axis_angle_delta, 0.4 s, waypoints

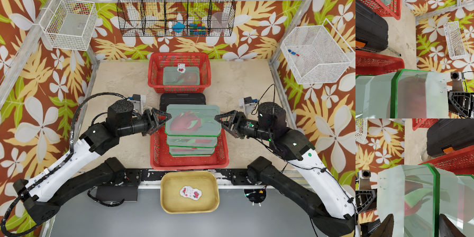R 151 -126 267, 47 77 -43, -1 -48 -88, 52. L 160 80 268, 41 -82 -40, -3 -44 90, 52. Camera -185 27 887, 49 1 -87, 0 -100 -1

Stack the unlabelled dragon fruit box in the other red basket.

right position: -1.2 -1.7 -0.5; rotation: 0.07 0.85 0.52 3.3; gripper: 7.7
left position: -0.9 1.8 -0.8; rotation: 0.34 0.83 -0.44 3.3; gripper: 7.7
